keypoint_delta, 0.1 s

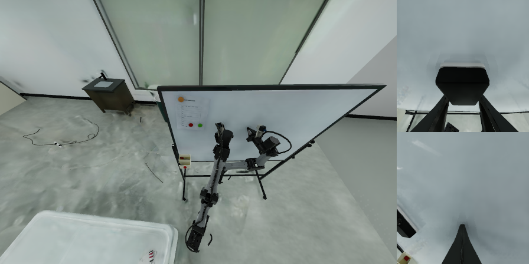R 372 636 552, -33 -9 94, 93 14 34, 0. L 173 645 535, 10 32 94, 95 -32 1, 52. Camera 2046, 0 77 64, 100 0 0

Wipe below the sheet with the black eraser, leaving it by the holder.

R503501508499499499507502502 L500501489483504500514492500
